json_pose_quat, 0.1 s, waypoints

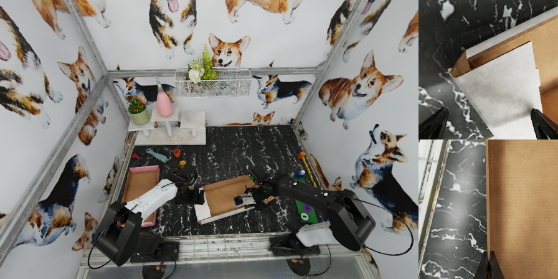R 162 -112 58, -12 42 -90, 97 24 -2, 3. L 196 138 65, 4 -30 -95, -15 -94 29, 91. Camera -121 78 895, 65 -3 -76, -4 -100 0
{"right": {"position": [0.162, -0.112, 0.058], "rotation": [0.182, -0.603, -0.766, -0.130], "gripper": 0.003}, "left": {"position": [0.196, 0.138, 0.065], "rotation": [0.150, 0.986, -0.073, 0.029], "gripper": 0.091}}

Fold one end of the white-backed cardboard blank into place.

{"right": {"position": [0.167, -0.127, 0.044], "rotation": [0.143, -0.621, -0.763, -0.110], "gripper": 0.000}, "left": {"position": [0.190, 0.147, 0.064], "rotation": [0.124, 0.986, 0.079, 0.074]}}
